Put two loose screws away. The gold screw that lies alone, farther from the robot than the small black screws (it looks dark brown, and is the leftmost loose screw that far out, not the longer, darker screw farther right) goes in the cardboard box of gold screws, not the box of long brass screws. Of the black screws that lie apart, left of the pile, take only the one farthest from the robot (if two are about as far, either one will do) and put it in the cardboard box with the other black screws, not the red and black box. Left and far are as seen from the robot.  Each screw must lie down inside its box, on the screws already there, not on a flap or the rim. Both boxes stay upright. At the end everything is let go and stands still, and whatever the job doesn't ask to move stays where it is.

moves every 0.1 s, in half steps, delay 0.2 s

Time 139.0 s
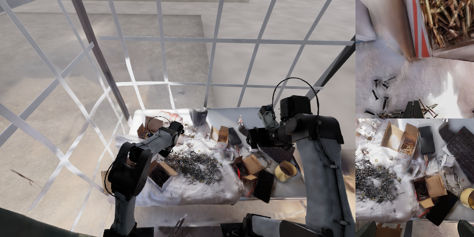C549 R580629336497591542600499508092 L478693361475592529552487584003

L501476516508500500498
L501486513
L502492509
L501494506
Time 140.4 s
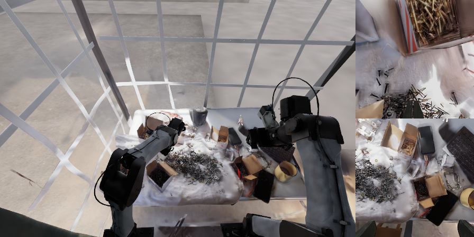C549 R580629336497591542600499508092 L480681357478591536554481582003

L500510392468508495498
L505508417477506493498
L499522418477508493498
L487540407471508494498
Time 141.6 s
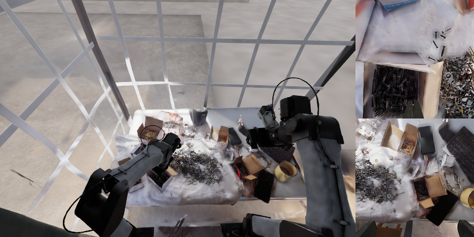C549 R580629336497591542600499508092 L477686331486598517561495579003

L492538468486504499498
L492536468488504500498
L492536468488502500498
L489538467486502499498
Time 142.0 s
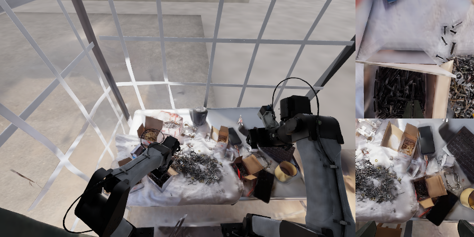C549 R580629336497591542600499508092 L477689329487598516562495578003

L490532469488502500498
L494526472488502500498
L493522474488502500498
L495522476490500500498
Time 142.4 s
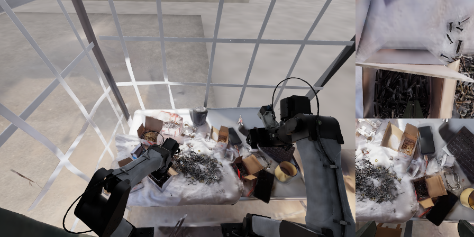C549 R580629336497591542600499508092 L477691328487598515563496578003

L495520476490500500498
L493520476490500500498
L494518480490500500498
L497512487494500501498
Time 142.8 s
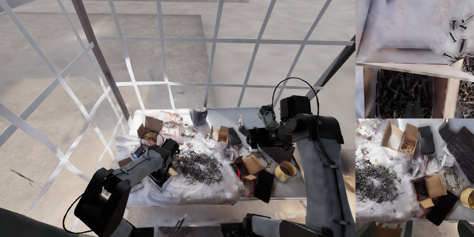C549 R580629336497591542600499508092 L476692327488598513563498578003

L497508493
L497506495
L496504497
L498504500
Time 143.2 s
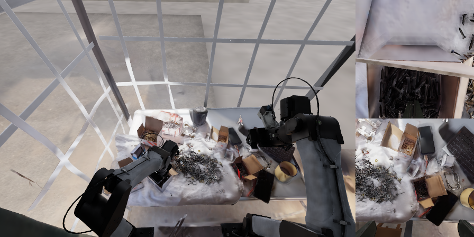C549 R580629336497591542600499508092 L476693325488599511563499578003

L498504500
L498504500
L498504500
L498504500
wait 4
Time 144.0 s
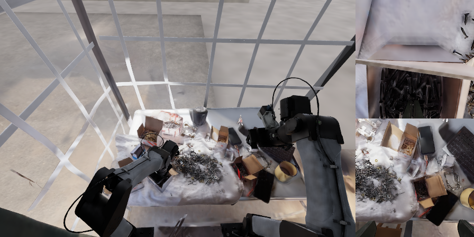C549 R580629336497591542600499508092 L476694325488599511563499578003

hold
L500500500500500500518
L500500500500500500518
L498498500500500500512
hold
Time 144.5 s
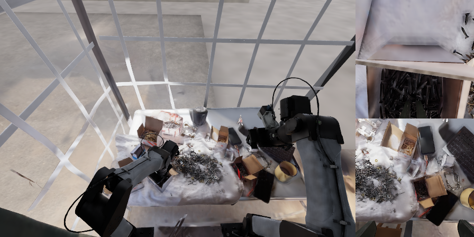C549 R580629336497591542600499508092 L476694325488599511563500578020

hold
hold
L500450502
L500400502
L509356516509500496500
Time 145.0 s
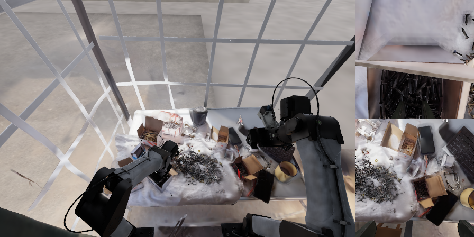C549 R580629336497591542600499508092 L475693323486599507563503578020

L518334530519500490500
L517382528516500491500
L514436521514500493500
L508474512509500496500
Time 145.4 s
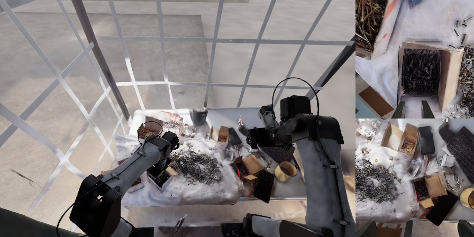C549 R580629336497591542600499508092 L475672324486599507563503578020

L505482507507500497500
L505482507507500497500
L505482507507500497500
L505482507507500497500
L503486505505500497500
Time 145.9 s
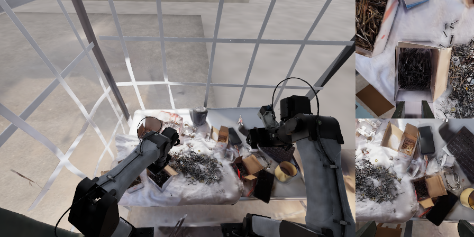C549 R580629336497591542600499508092 L476671325487599509563502578020

L502490502
L502494500
hold
hold
